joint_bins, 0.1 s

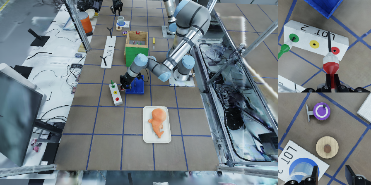R joints 78 -62 75 -106 -90 -136, 704 -390 190, 1 0 -100, 83 56 1, 46. L joints -47 -99 -115 -28 78 -179, 571 641 202, 47 15 -87, -59 79 -18, 8. Camera 455 1131 1014, -2 -48 -87, -100 -1 3

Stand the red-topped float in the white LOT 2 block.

128 128 128 128 128 128 139 128 126 126 137 127 132 0
